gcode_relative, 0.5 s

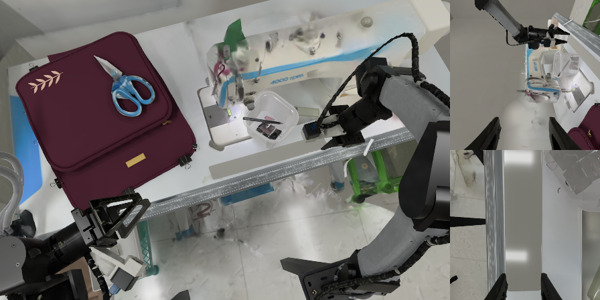R 324 -313 22, -1 39 -92, 100 -1 -1, 36. L 259 118 229, 28 -96 -1, -2 0 -100, 54. Camera 143 -10 751, 30 -7 -95, -29 -96 -1

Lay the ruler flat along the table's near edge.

T1 G91 G1 X-0.2 Y-0.3 Z-0.1 A0.0 B0.0 C0.0 S19.7
T2 G91 G1 X0.0 Y0.0 Z0.0 A0.0 B0.0 C0.0 S53.8
